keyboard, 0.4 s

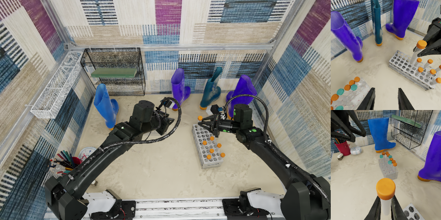R 164 639 434, -87 32 38, 41 1 91, 15. L 13 590 425, 65 49 59, 68 0 -74, 31. Camera 889, -1 78 62, 100 1 0

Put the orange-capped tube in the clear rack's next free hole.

R> a63 f9 s1 k1 q1 x6 L> d31 r5 w1 i1 e1 x1
